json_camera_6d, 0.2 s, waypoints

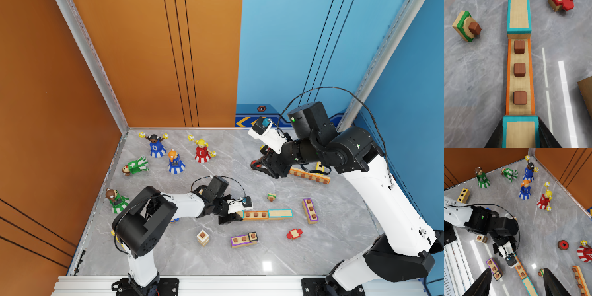R 106 30 632, -61 17 77, 51 -67 54, 58. L 71 265 900, 70 42 57, 2 80 -60, 32. Camera 883, 0 -64 -77
{"right": {"position": [0.106, 0.030, 0.632], "rotation": [-0.610, -0.723, -0.324, 0.506, -0.670, 0.543], "gripper": 0.058}, "left": {"position": [0.071, 0.265, 0.900], "rotation": [0.709, -0.437, -0.553, 0.021, 0.797, -0.604], "gripper": 0.032}}

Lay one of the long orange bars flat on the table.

{"right": {"position": [0.106, 0.030, 0.632], "rotation": [-0.610, -0.723, -0.324, 0.506, -0.670, 0.543], "gripper": 0.059}, "left": {"position": [0.071, 0.276, 0.901], "rotation": [0.704, -0.450, -0.548, 0.001, 0.774, -0.634], "gripper": 0.000}}
